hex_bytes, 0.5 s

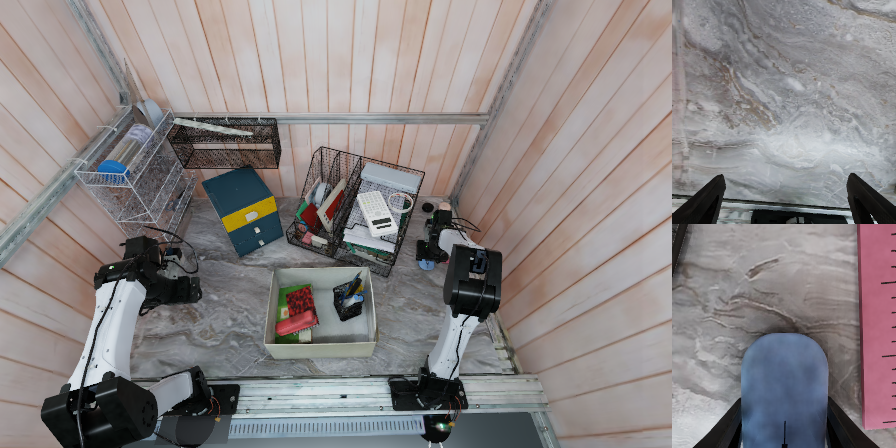R 329 869 562, 4 94 34, 100 -1 -9, 56. L -422 724 334, -3 97 26, 99 0 10, 88. Camera 886, 0 77 63, 100 0 0

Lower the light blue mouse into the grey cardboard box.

7CC7B24FD81E7DB7CED6A80080080080080080018B
